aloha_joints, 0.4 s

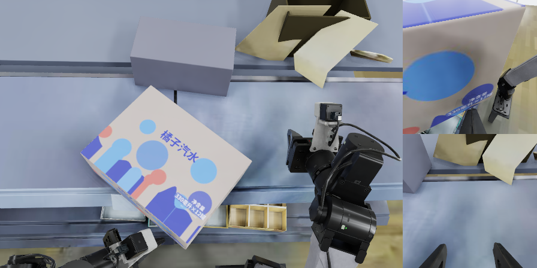R joints -20 66 102 -69 -16 -11, 278 -276 95, 85 1 -53, 0 -100 -1, 53. L joints -87 36 68 -53 -19 -8, 71 28 39, 39 -85 -36, -91 -42 0, 0. Camera 1 -6 708, 41 -8 -91, -3 -100 7
[-1.516, 0.632, 1.179, -0.925, -0.339, -0.145, 0.00, -0.347, 1.158, 1.781, -1.207, -0.286, -0.187, 0.57]

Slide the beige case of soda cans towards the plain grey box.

[-1.457, 0.738, 1.168, -0.834, -0.465, -0.160, 0.00, -0.333, 1.157, 1.712, -1.087, -0.325, -0.186, 0.00]
